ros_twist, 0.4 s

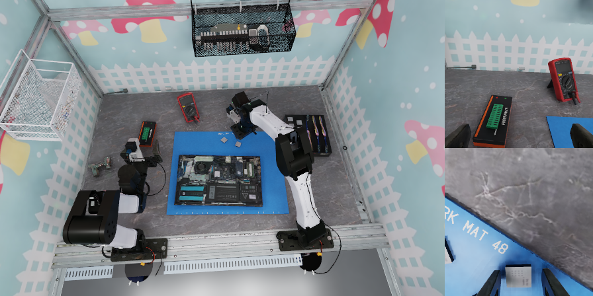R 462 -106 18, 16 11 -98, 55 -84 0, 41. L 368 284 138, 100 -7 -5, -7 -99 8, 94. Camera -95 10 948, 47 -3 -88, -6 -100 0

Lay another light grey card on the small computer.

right_twist: {linear: {x: 0.011, y: 0.002, z: 0.051}, angular: {x: 0.04, y: -0.06, z: 0.00}}
right_gripper: {position: 0.000}
left_twist: {linear: {x: 0.000, y: 0.000, z: 0.000}, angular: {x: 0.00, y: 0.00, z: 0.00}}
left_gripper: {position: 0.094}
